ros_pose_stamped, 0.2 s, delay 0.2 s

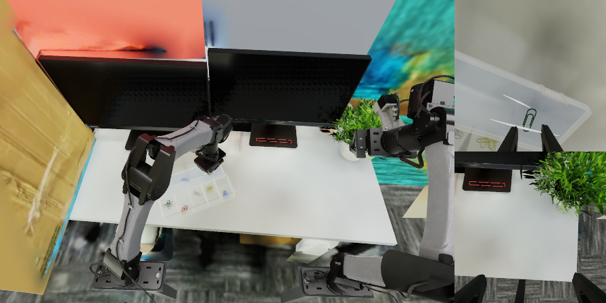R 284 -353 321, 47 0 -88, 1 -100 1, 92. L 367 88 32, -2 1 -100, 75 -67 -2, 26. Camera -100 22 838, 57 1 -82, 3 -100 1
right_pose: {position: {x: 0.2836, y: -0.3529, z: 0.3211}, orientation: {x: 0.970, y: 0.007, z: 0.243, w: 0.002}}
right_gripper: {position: 0.0920}
left_pose: {position: {x: 0.3673, y: 0.0876, z: 0.0323}, orientation: {x: -0.913, y: -0.408, z: 0.005, w: 0.010}}
left_gripper: {position: 0.0258}

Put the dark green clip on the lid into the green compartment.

right_pose: {position: {x: 0.2836, y: -0.3528, z: 0.3212}, orientation: {x: 0.970, y: 0.007, z: 0.244, w: 0.002}}
left_pose: {position: {x: 0.3676, y: 0.0897, z: 0.0262}, orientation: {x: -0.914, y: -0.406, z: 0.005, w: 0.009}}
left_gripper: {position: 0.0265}
